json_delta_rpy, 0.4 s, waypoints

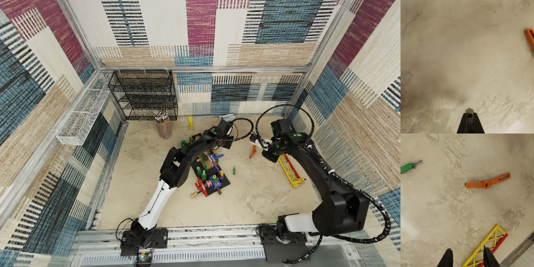R 321 -272 185, 38 3 -92, 77 -57 30, 32. L 469 -116 72, 42 -45 -79, -57 -81 16, 5. Camera -111 61 889, 62 -2 -78, -3 -100 0

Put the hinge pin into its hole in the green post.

{"right": {"position": {"x": -0.1, "y": 0.0, "z": 0.1}}, "left": {"position": {"x": -0.9, "y": -13.2, "z": 81.8}, "rotation": {"roll": -23.4, "pitch": 5.2, "yaw": 5.4}, "grip": 0.00}}
